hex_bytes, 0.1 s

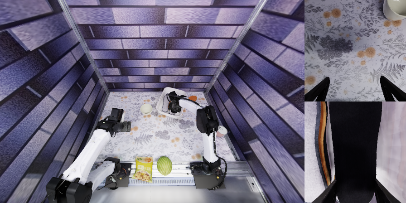R 215 758 523, 12 94 32, 94 0 -34, 63. L -216 654 299, 0 91 42, 100 0 -1, 93. Camera 798, 0 77 64, 100 0 0

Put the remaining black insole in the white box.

8008008008008008005D8800800800800800800009
